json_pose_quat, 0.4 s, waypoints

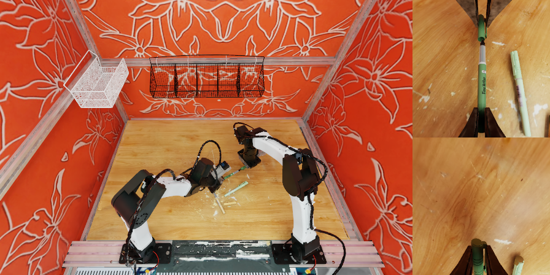R 383 -148 43, 5 -8 -100, -86 -52 0, 16. L 302 -11 47, 39 -65 -65, -86 -51 0, 9. Camera -131 54 877, 64 1 -77, 0 -100 -1
{"right": {"position": [0.383, -0.148, 0.043], "rotation": [0.023, 0.870, -0.490, 0.044], "gripper": 0.016}, "left": {"position": [0.302, -0.011, 0.047], "rotation": [0.207, 0.788, -0.451, 0.364], "gripper": 0.009}}

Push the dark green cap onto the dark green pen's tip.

{"right": {"position": [0.379, -0.138, 0.044], "rotation": [0.020, 0.867, -0.497, 0.041], "gripper": 0.000}, "left": {"position": [0.307, -0.007, 0.047], "rotation": [0.205, 0.790, -0.449, 0.363], "gripper": 0.000}}
